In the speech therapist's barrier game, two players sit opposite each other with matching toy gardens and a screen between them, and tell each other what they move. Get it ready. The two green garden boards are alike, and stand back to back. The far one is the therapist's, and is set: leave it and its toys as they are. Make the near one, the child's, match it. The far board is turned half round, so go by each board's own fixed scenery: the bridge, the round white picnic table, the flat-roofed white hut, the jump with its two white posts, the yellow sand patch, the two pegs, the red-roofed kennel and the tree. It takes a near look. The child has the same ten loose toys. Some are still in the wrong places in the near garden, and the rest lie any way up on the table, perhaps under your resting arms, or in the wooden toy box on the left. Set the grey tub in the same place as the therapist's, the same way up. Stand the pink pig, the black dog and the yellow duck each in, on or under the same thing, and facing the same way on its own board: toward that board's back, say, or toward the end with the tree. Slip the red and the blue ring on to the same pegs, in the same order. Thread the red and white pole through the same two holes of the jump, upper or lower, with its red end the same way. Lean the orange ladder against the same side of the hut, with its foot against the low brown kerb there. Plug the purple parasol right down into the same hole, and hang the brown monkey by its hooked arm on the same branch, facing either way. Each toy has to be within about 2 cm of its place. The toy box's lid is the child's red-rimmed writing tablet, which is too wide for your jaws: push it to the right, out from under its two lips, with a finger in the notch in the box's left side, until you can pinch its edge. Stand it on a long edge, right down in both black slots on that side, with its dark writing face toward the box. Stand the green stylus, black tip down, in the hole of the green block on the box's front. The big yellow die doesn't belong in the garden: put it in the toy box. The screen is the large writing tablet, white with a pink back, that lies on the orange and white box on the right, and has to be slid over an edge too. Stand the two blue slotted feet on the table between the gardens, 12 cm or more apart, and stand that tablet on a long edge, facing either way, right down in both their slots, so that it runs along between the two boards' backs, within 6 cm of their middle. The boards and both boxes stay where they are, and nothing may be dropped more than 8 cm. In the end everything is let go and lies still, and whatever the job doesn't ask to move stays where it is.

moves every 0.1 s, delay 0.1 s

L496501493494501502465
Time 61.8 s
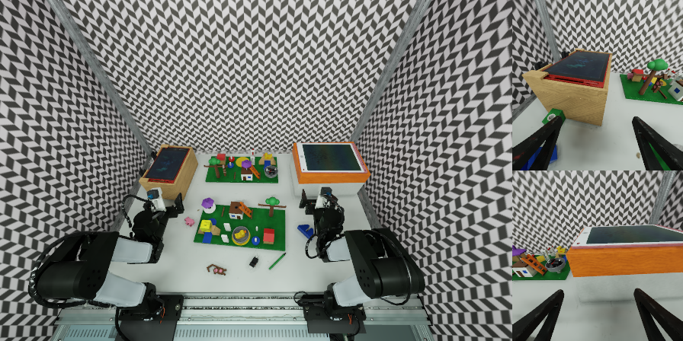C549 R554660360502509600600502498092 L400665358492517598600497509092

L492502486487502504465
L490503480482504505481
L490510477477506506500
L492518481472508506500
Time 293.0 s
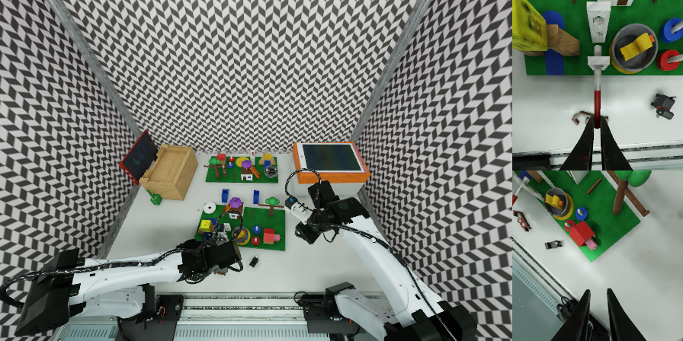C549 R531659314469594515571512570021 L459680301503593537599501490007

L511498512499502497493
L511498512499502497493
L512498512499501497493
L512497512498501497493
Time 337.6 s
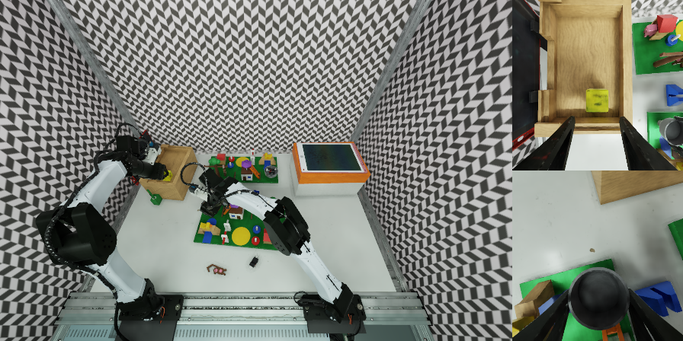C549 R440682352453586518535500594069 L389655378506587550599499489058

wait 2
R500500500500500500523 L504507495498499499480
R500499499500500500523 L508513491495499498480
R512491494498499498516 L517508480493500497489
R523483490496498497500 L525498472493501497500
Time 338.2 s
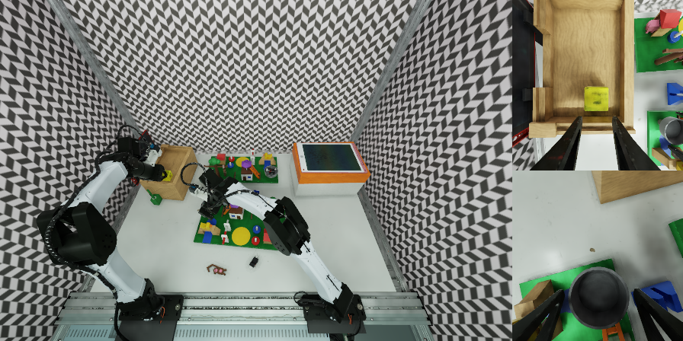C549 R441682352453587518535500594091 L389658377507588547599498490039

R526478488496498497500 L525492471494502498500
R522458490 L530484468495503499500
R517443495501498503500 L530481466496503500500
R514438495502498504500 L532485463494502500500
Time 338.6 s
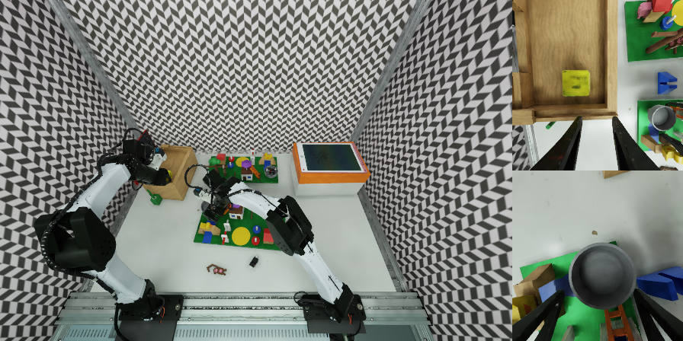C549 R446683348458590512534504594091 L396657370510590542599495487038

R523428498503498503500 L534489462494502500500
R522428501505500504500 L522493473495501500500
R522429504506502504500 L511496482496500500500
R521429507507504504500 L502497490
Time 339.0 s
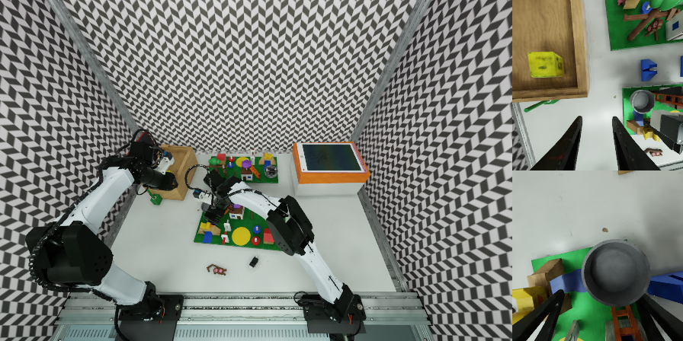C549 R447683345457590506529508595091 L407655362513592537598493483038

R519429508507504504500 L500497493
R518429508508504504500 L500497494
R517429509508504504500 L500496495
R517429509508504504500 L500496496
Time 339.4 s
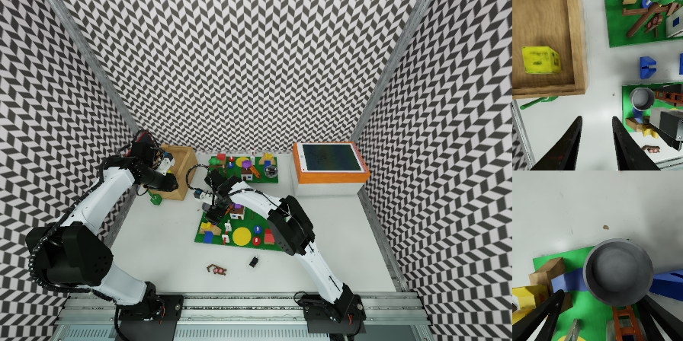C549 R448683345457590505528508595091 L407655360513593536598493484038

R517428509508504504500 L500496497
R517428509508504504500 L499496498
R517428509508505504500 L500497499
R517428509508505504500
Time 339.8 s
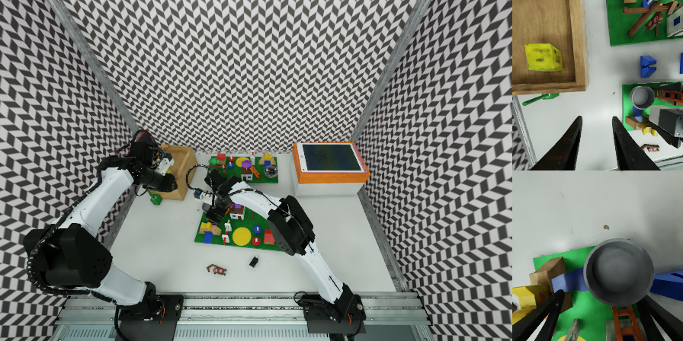C549 R448683345457590505528508596091 L407654359512593536599494484038

R517428510508505504500
R517428509508505504500
R500500500500500500500 L500500500
hold
R501499501
R502498501
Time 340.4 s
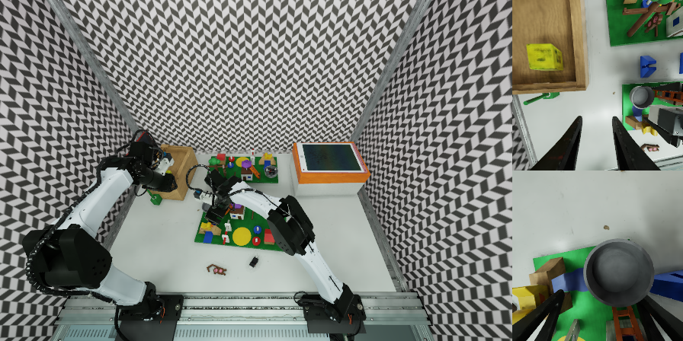C549 R448683345457590505528508596091 L407654359512593536599494484038

R502498501
R499499501499501498500
R496500501498501497500
R492498502498501497500
R491496503498501497500
R491495503498501498500
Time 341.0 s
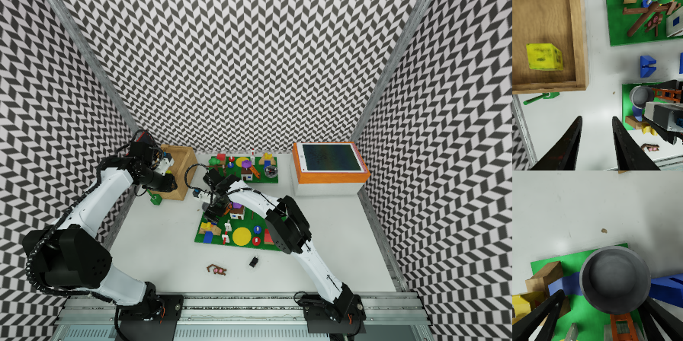C549 R446684347458591504529509595091 L407654359512593536599494484038

R491494503
R494492502
R495490501
R501481499499500499500
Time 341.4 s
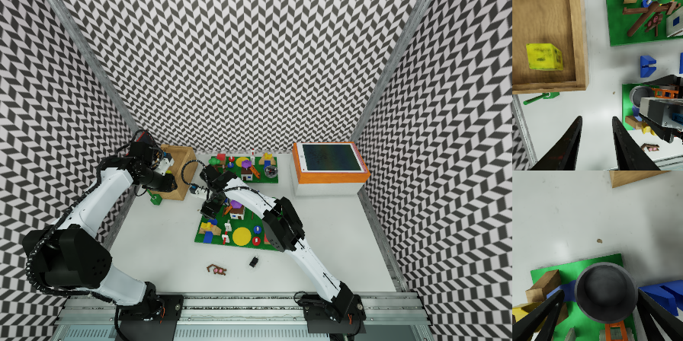C549 R443682350457590505529509595091 L407654359512593536599494484038

R505473498500500500500
R509473496
R509467497
R507460497502499502500
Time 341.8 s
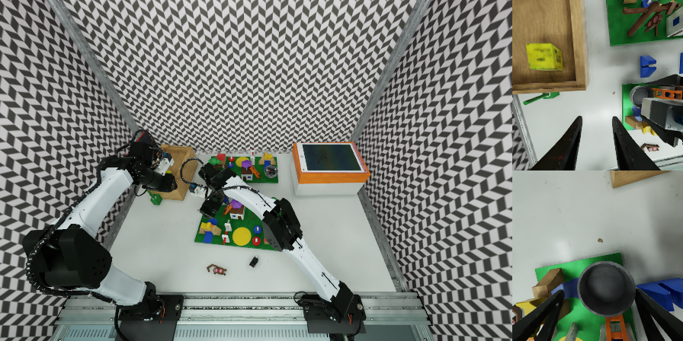C549 R443680349459591503529510595091 L407654359512593536599494484038

R506454498503499503500
R509455496503499503500
R513457493502499502500
R517456491
